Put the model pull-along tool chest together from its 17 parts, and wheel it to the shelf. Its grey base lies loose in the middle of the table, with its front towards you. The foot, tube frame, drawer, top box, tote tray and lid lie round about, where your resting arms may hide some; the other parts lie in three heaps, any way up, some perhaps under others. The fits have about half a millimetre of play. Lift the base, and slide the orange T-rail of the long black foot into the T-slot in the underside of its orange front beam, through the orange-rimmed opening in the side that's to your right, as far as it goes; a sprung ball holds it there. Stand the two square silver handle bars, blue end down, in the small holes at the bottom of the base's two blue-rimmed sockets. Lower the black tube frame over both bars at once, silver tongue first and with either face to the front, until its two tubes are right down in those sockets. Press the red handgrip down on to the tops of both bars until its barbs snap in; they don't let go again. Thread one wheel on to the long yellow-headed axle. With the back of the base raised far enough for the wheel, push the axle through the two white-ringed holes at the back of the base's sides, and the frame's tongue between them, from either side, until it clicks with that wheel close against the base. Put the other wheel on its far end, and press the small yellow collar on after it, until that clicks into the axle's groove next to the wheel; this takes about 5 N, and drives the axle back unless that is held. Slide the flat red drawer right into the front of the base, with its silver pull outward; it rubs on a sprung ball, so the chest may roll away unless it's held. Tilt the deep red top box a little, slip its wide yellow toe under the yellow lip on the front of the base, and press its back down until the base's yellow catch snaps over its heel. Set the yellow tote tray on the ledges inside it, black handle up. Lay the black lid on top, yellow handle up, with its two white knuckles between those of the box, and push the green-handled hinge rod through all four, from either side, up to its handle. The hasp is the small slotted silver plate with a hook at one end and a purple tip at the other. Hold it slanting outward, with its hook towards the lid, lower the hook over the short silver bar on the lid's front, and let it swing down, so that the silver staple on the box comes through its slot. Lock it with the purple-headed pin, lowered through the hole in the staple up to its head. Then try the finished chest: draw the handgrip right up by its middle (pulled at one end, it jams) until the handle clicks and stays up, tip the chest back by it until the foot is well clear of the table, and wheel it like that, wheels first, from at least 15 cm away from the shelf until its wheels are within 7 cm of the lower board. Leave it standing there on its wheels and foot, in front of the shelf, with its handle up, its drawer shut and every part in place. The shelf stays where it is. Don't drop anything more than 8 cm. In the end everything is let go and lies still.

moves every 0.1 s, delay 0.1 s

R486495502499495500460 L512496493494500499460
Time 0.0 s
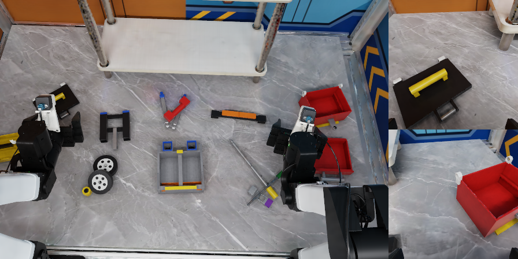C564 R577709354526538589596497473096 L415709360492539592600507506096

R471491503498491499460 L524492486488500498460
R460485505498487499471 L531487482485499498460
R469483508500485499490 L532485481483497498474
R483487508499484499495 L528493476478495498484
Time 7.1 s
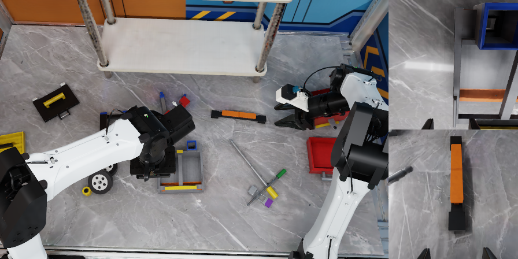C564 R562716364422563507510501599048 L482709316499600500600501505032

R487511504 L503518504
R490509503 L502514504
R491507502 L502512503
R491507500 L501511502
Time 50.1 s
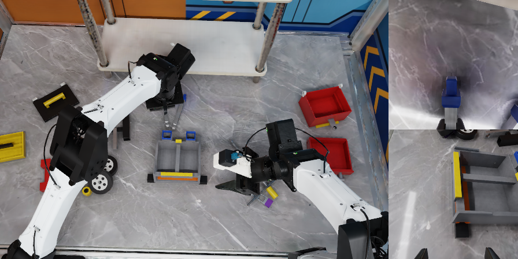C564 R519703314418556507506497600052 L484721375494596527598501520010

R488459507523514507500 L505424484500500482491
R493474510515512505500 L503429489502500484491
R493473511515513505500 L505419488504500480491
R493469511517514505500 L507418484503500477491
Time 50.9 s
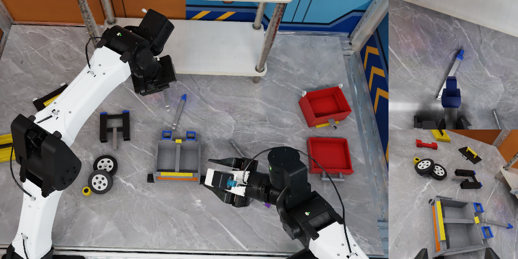C564 R512683311416539538523461589052 L488688369525593526593469519010

R493459508523516508500 L510423474500500473491
R497463510519514508500 L507431479502499478491
R499459513520516509500 L508425475504499475491
R498457513521517509500 L509440468498499476491
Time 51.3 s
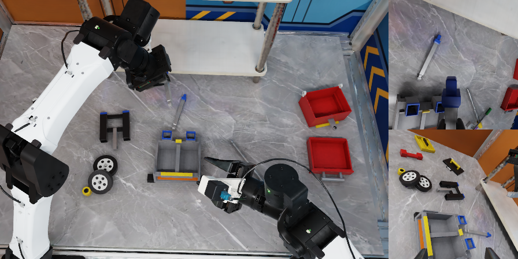C564 R509675310418528550530448580052 L490673364542587525586453521010

R495453508524517510500 L511453462492499475491
R495450510526518511500 L513465458488499474491
R498447514527520512500 L514474455485499474491
R499455519521517511500 L514478455486500475491
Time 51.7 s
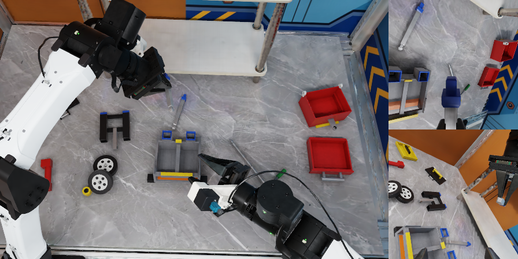C564 R505667309421515560538436567052 L491667352557581515575441529010

R500464521514514510500 L514476461489500476491
R501473520509511508500 L514473467492500478491
R502473514507508508500 L512471479497500482491
R502471512507506509500 L512472482499500484491
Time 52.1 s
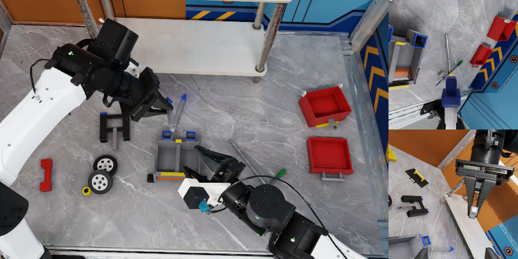C564 R502664313426509567543430557052 L493668340568573503565437542010

R501469510507505509500 L510474483499500485491
R500469511507505509500 L508477481499500487491
R500470510507504509500 L507476484499501488491
R501470510507504509500 L508475485501501488491
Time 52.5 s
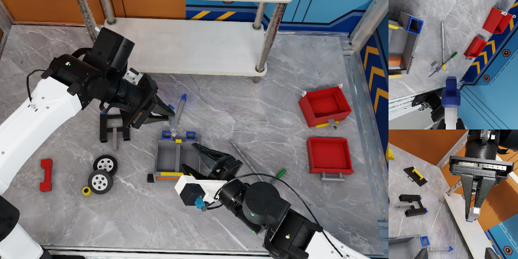C564 R501665315427509568544430556052 L494668337574568500559435548010

R501469509507504509500 L508476485501501489491
R500470508506504509500 L507477484500501489491
R500470508506504509500 L507476484501502489491
R501470507506503509500 L507476486501502490491
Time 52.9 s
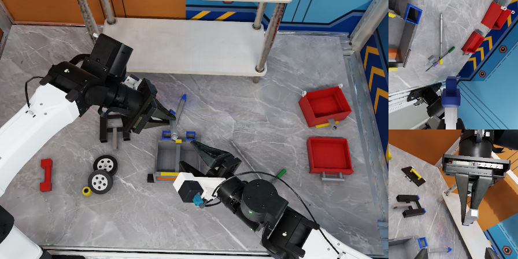C564 R501664316428508568544430556052 L495668334577564499556434551010

R502471506506503509500 L506476488502502491491
R502471506506503508500 L506476491503502492491
R502471506506503508500 L505477491504502493491
R502472505506503508500 L504477491504502494491
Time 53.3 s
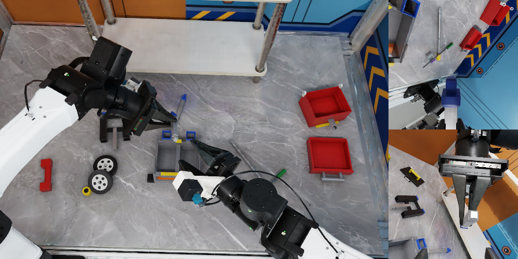C564 R501664316428507569545430555052 L495668333579562498554434552010

R502475504505503507500 L504478491504502494491
R502484503504502505500 L503480493504502495491
R502491502502502503500 L502488496503501496491
R501497501 L501497499
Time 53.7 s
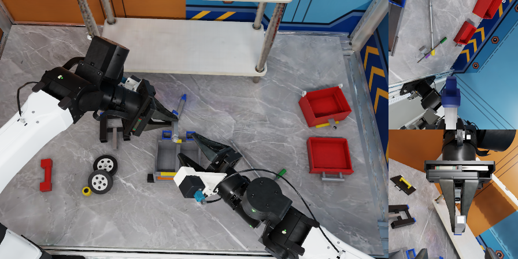C564 R501657317429500570550430551052 L496663331581558499551430549010

hold
L500502501
hold
hold
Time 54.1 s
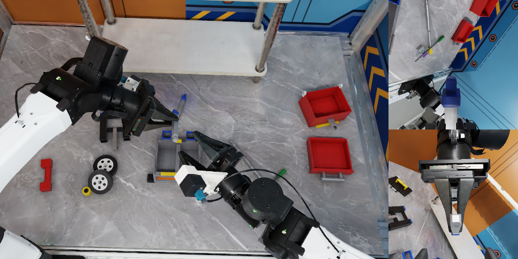C564 R501656318430499571552430550052 L496662331582557499550429549010

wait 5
R496501504
R492501508
R489500511501499500500
R488496512
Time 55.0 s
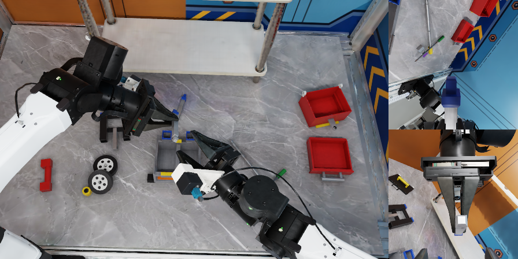C564 R500658319430501571550430551052 L496662331582557499550429549010

R489491510503498502500
R489488508503497503500
R491489506503497503500
R494491503503498502500
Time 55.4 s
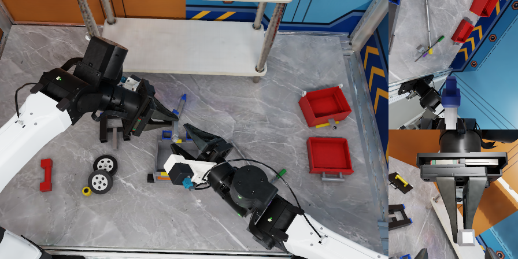C564 R497659323430502572550430551052 L496662331582557499550429549010

R494493502502498502500
R493493503502498502500
R492493505502498502500
R493494505502498501500
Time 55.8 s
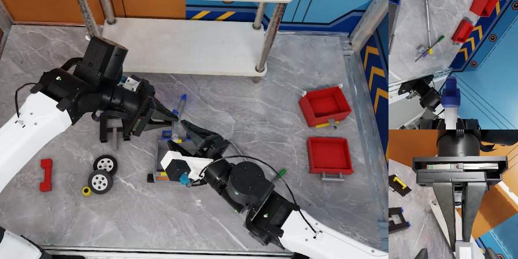C564 R495658325430501571550430550052 L496662331582557499550429549010

R495494503502498501500
R497494500502498501500
R498494499502498502500
R498495499502498501500
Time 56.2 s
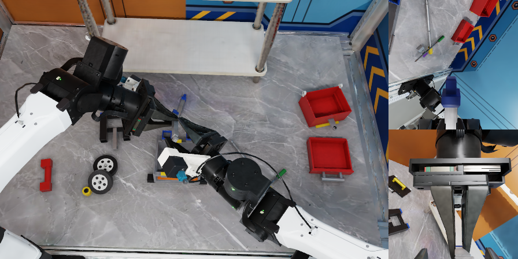C564 R494658326430501571550430550052 L496662331582557499550429549010

R498496499
R499497499
R499497499
R499498500
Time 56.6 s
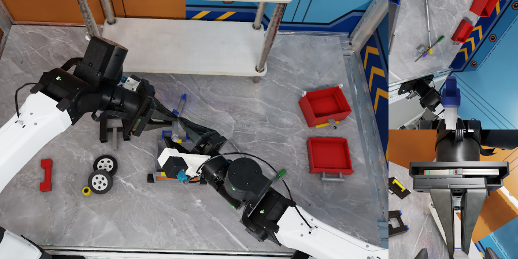C564 R493658326429500570550429550052 L496662331582557499550429549010

hold
hold
hold
R500499500500500500460
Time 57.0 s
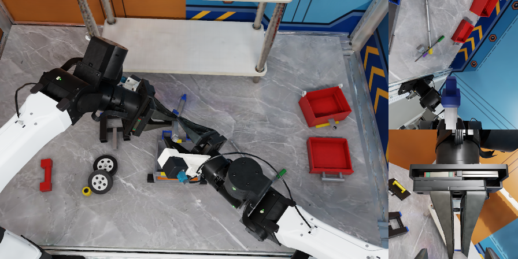C564 R493657326428499570550429550052 L496662331582557499550429549010

R500500500500500500460
R500500500500500500466
R501501500500500500486
R500501500499500500490
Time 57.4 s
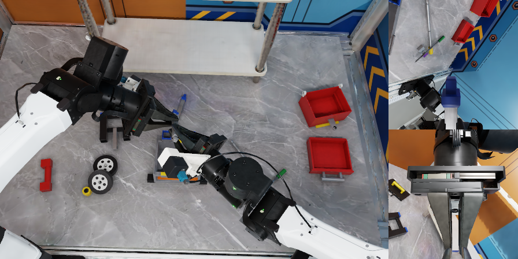C564 R493657326428498570550429550010 L496662331582557499550429549010

R500501500499500500490
R500501499499500500490
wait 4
L500500500500500500515
L500500500500500500515
L500500500500500500512
hold
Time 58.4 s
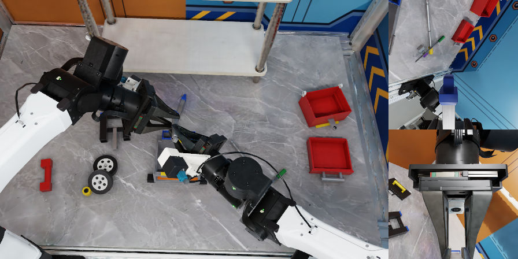C564 R493657326428500570550429551010 L496662331582557499550429549023

R501498501
R501497500
R500497500
R500498500
R504497497 L490493501
R507497493 L479487501
R509500492499502501490 L470483500502502500500
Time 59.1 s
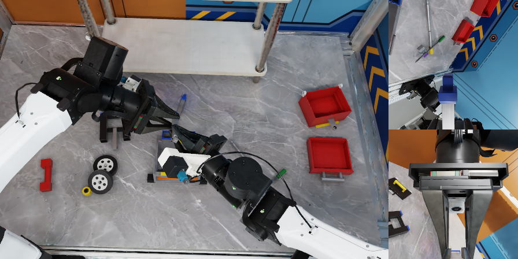C564 R494657326428499570550430550010 L495662331582558499551429549023

R509507493496504501490 L462479500505503500500
R505517501489509501490 L469487496510508500500
R501526508484513502490 L479491492516513500500
R499529516480517503490 L487494490520516500500
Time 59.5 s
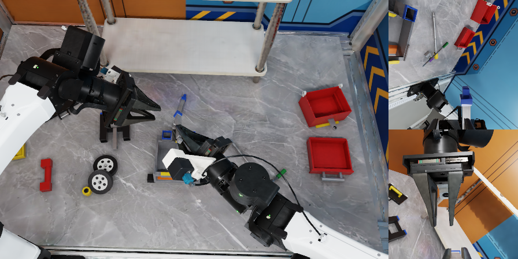C564 R495654324431497572555434550010 L486661334580559501553428544023

R498525520479519504490 L489495492523517500500
R498520521479520506490 L488498494524517500500
R500519520480521507490 L487500495525517500500
R500522520480521506490 L486502495525517500500
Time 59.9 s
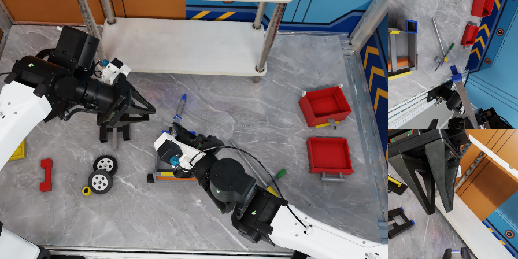C564 R494659329443509582567447552010 L483662334580561501559422520023

R500525519479521505490 L486502495525517500500
R500525518479521505490 L487501496526517500500
R500525517479520505490 L487501496526517500500
R501526516479520505490 L488501497527517499500
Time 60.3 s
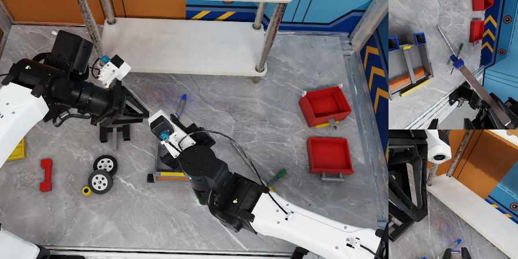C564 R492663335458521588580463547010 L479667335579562501562422494023

R501528515478520505490 L488500499528516499500
R502530514478520504490 L488499500528516499500
R503531514478520503490 L489498500529517499500
R505532514478521503490 L489499501529517499500
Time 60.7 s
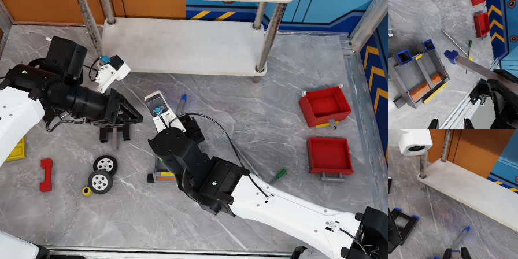C564 R489666340471535589590479538010 L475671335578562503560427468023

R506532514478521502490 L489500500528517499500
R507532514477521502490 L489500500528517499500
R508532513477521502490 L489499500528517499500
R508533511477520501490 L490498500528517499500
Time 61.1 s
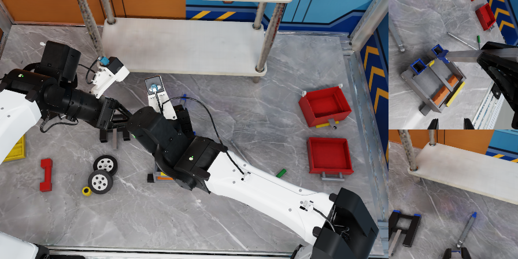C564 R487670346483550585597493523010 L471675336578562506554438443023

R507535509476519501490 L490498500529517499500
R507538506477518500490 L491498500529517498500
R508540503478516500490 L491498500528517498500
R510544496483511498490 L492496500527517498500
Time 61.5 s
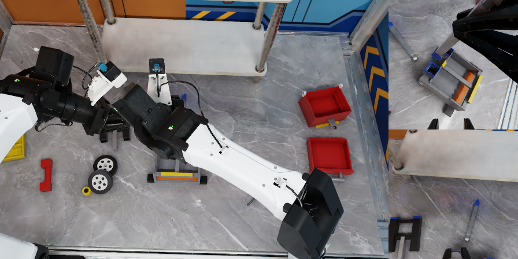C564 R485674352493564577600504505010 L467678338578562509545454423023

R510543492488507496490 L493495500524515498500
R509539491492503495490 L495494498521513498500
R507534493494501494490 L497493497515510497500
R506528495495501494490 L497493497516510497500
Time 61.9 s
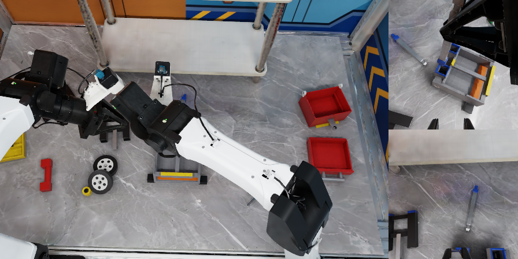C564 R487681351497571571600507497010 L464681339578561511534471411023

R504520498497500495490 L496494497516511497500
R504519498497500495490 L495496497517511497500
R504519498497500495490 L495495497517511497500
R504519498497500495490 L496496497516511497500
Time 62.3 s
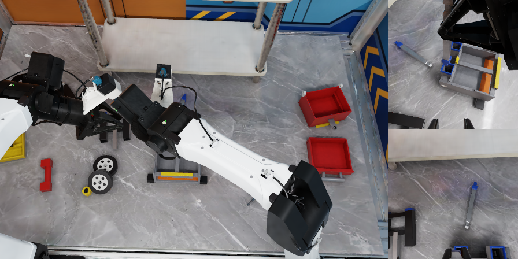C564 R487683350497571570600507497010 L463682340579560512526484405023

R504518498497500495490 L496495498516511497500
R503513499498500496490 L497494497514509497500
R502506499 L499494496509507497500
L501494495505504496500
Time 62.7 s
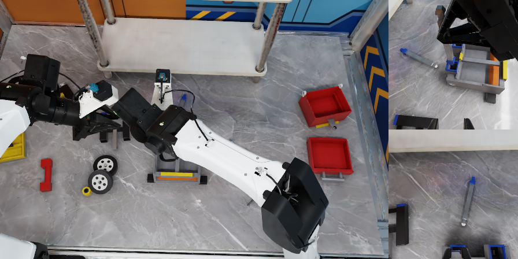C564 R488687350500573568600503497010 L461684340579559513518497402023

L502492496503503496500
L502492495501502496500
L502492495501502496500
R502499500 L501492495500501496500
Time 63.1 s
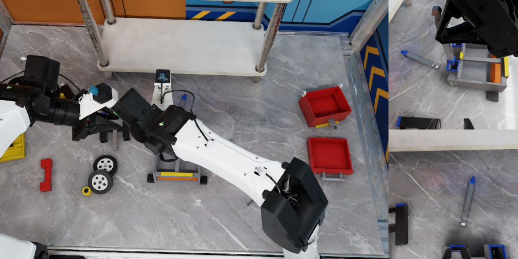C564 R488688350500573568600503497010 L461684340580559513516500401023

L501493496500501497500
L500494496
L501495496
L500497497
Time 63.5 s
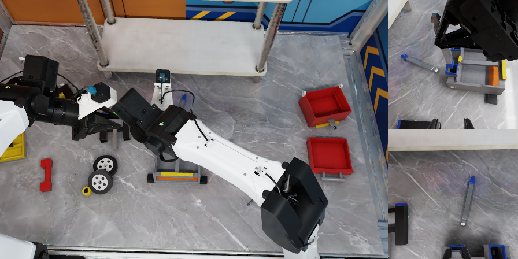C564 R488688350500573568600503497010 L461682340582556513515501401023

hold
hold
hold
hold
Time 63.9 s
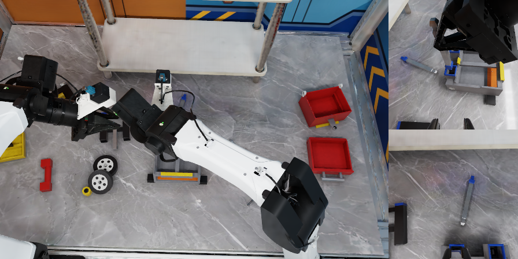C564 R488688350501573568600502497010 L461681340582556512514501401023

hold
R500504500
R500509500501500499490
R499508500
R497506501
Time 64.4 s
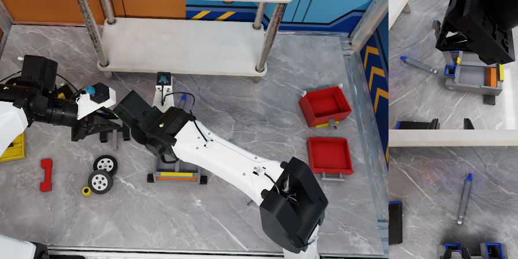C564 R489690349503574567600500496010 L461682339582556512514501401023

R495505502
R495507501
R495507501
R495507500
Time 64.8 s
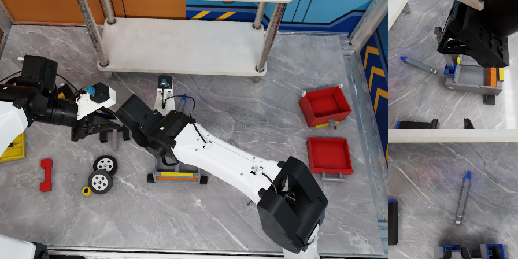C564 R490693349503574568600499496010 L461682339582556512514501401023

R494507500
R494507500
R495507498
R495506497
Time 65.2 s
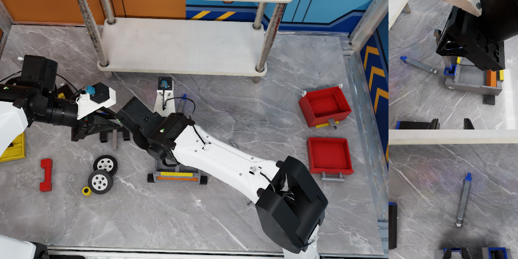C564 R490694350503572569600500496010 L461682339582556512514501401023

R496505497
R496505497
R496505497
R496505497
R497504498
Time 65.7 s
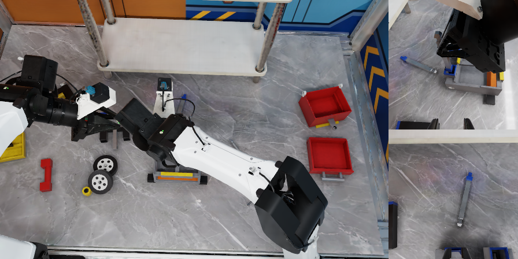C564 R489694349503572569600500496010 L461682339582556512514501401023

R497501500
R497501500
R497500501
R498500501
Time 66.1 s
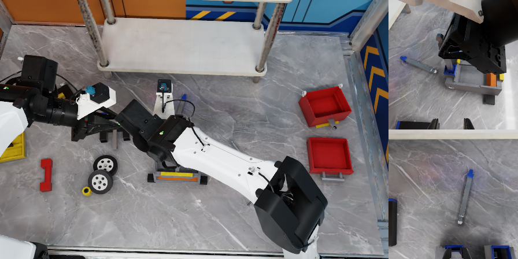C564 R489695349502573569600500497010 L461682339582556512514501401023

R498500501
R498499501
hold
hold
R499498501
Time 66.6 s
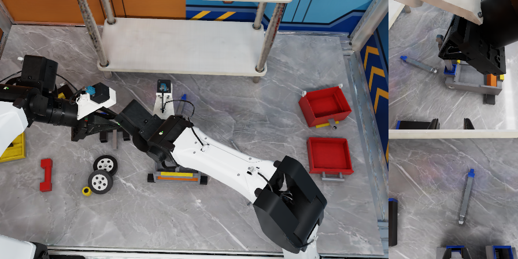C564 R489696349502573568600500497010 L461682339582556512515501401023

R499498501
R499498501
R499498500
R499498500
R499498500
R499498501
R500498501
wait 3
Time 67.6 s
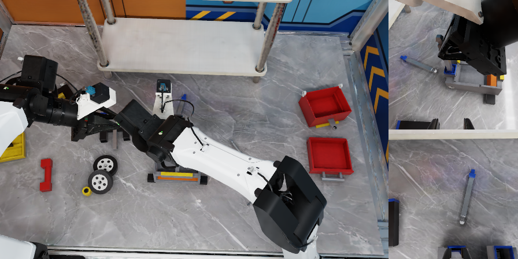C564 R488695349502573569600501497010 L461682339582556512515501401023

R500502500
R500504500
R500506499
R501509499
R502512498
R502515497
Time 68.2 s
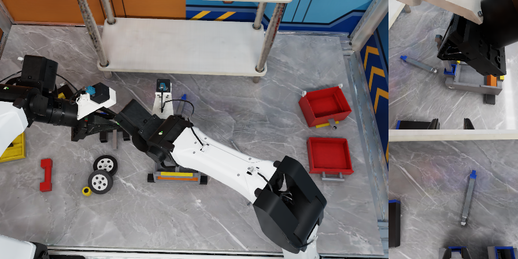C564 R488695349501572569600502497010 L461682339582556512515501401023

R502517496499500498490
R502516496
R503514496
R503512496
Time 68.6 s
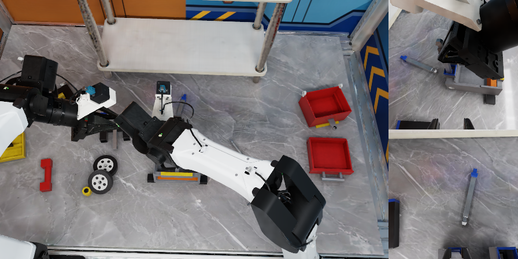C564 R488697349501572569600502497010 L461682339582556512515501401023

R503513496
R503513496498500498490
R503512496498500498490
R503512496498500498490
R503512496498500498490
R504512496497500498490
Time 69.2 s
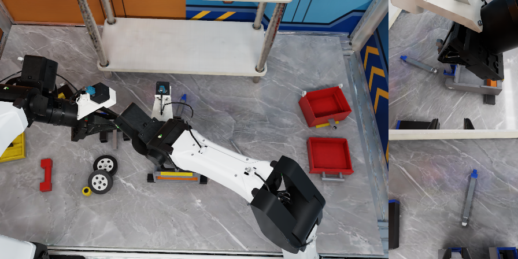C564 R488697349501571570600502496010 L461682339582556512515501401023

R504512496497500498490
R505512495495500498490
R506512494494499497490
R506512494493499497490
R506512494494499497490
R506512494494499497490
R506512494494499497490
R506512494494499496490
R505512493494499497490
R504511494494499497490
R504511494494499497490
R504511494494499497490
R504511494494499497490
R504511494494499497490
R504511494494499497490
R504511494494499497490
R504511494494499497490
R504511494495499497490
R504511494495499497490
R504511494494499497490
R504511494494499497490
R504511494495499497490
R504511494495499497490
R504511494494499497490
R504511494494499497490
R504511494494499497490
R503511495496499498490
R502511496497499499490
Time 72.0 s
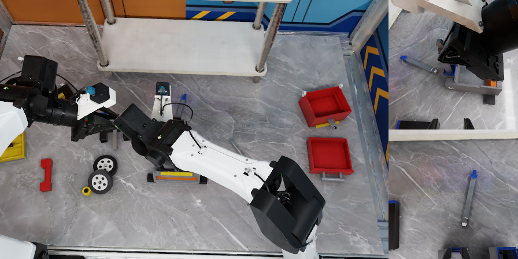C564 R488697349502571571600502496010 L461682339582556512515501401023

R502511496497499499490
R503511496497499498490
R503511496496499498490
R503511496496499498490
R503511496496499498490
R503511496496499498490
R503511496496499498490
R503511496496499498490
R504512494495499497490
R505513493494499496490
R505513493494499496490
R504512493494499496490
R504512493494499497490
R504512494494499497490
R504512494494499497490
R504512493494499497490
R504512493494499497490
R503512493494499497490
R504512494494499497490
R504512494494499497490
R504512493494498497490
R503512493494498497490
R504512493494498497490
R503512493494498497490
R504512494494498497490
R504512493494498496490
R503512493494498496490
R504512493494498497490
R504512494494499497490
R503512493494498497490
R503512493494498497490
R504512493494498497490
R504512493494498497490
R503507495495499497490
R503501496496499498490
R502496497496499498490
R502491499497499498490
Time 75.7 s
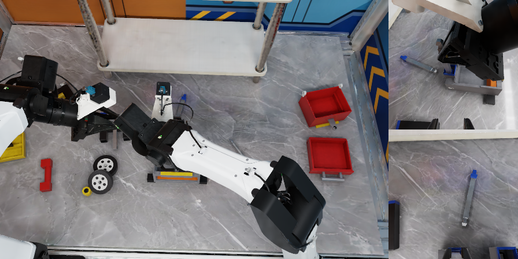C564 R488697349501571570600502496010 L461682339582556512515501401023

R502486500498499499490
R501480504501500500490
R501479505
R501480506503500501490
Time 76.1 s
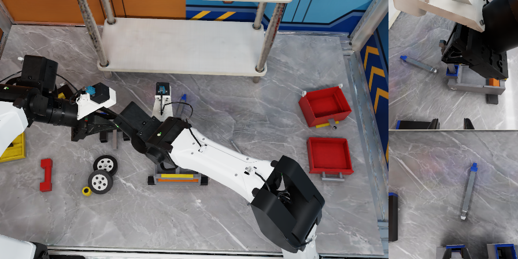C564 R488697347501575566600501497010 L461682339582556512515501401023

R501481507504501501490
R501481507504501501490
R501481507505501501490
R500482507505501501490
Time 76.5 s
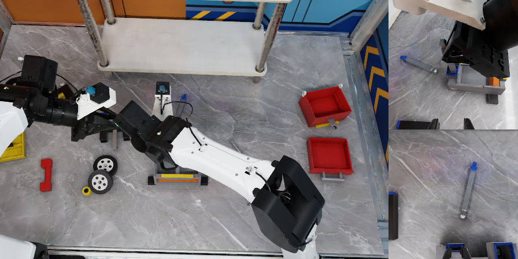C564 R488697347502575566600500497010 L461682339582556512515501401023

R500483507505501501490
R500484507505501501490
R502488506504501501490
R502491504503501500490
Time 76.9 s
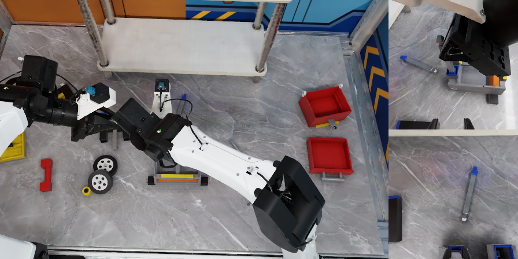C564 R488695348501574567600501497010 L461682339582556512515501401023

R501493502
R500493501
R500494501
R500494500
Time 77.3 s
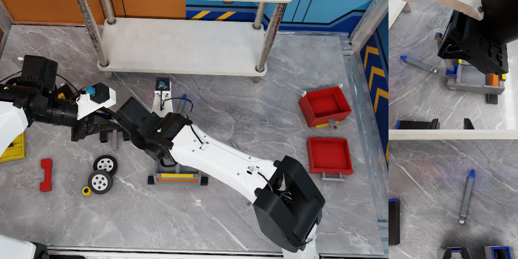C564 R488694349502574568600500497010 L461682339582556512515501401023

R499495500
R499496500
R498498500
R498500499
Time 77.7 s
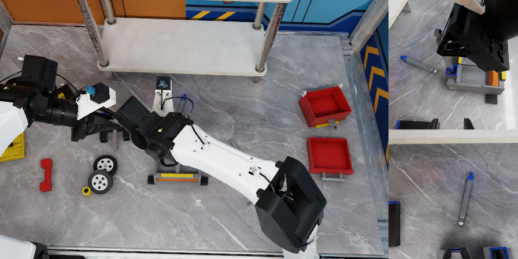C564 R489693349502573569600500496010 L461682339582556512515501401023

hold
R498501499
hold
R498504498
R498506497500499501490
R498509496
R499512494499498500490
